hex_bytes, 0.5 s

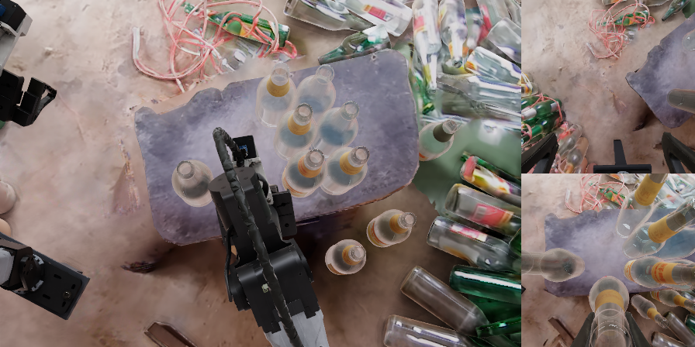R -9 814 137, -5 83 55, 98 -5 17, 28. L -345 765 294, 21 89 40, 89 0 -46, 93. Camera 1078, 0 98 20, 100 0 0

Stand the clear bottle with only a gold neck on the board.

7A3899A0583C80A7B5FFF800800800800800800000
